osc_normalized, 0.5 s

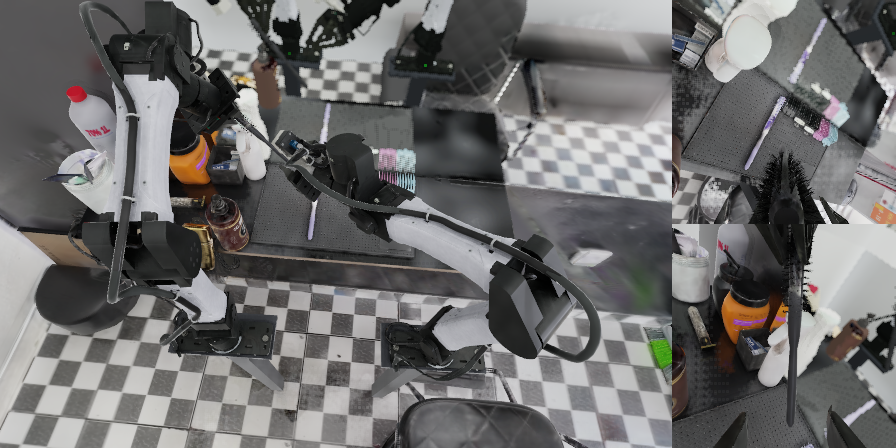R 300 100 259, 61 73 -29, 78 -51 36, 45. L 345 208 318, 48 -28 -83, 45 -73 51, 12. Camera -166 -7 831, 49 1 -87, 6 -100 2

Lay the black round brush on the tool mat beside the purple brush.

[0.000, 0.000, 0.000, 0.000, 0.000, 0.000, 0.02, 0.000, -0.002, 0.002, 0.003, 0.004, -0.003, 1.00]
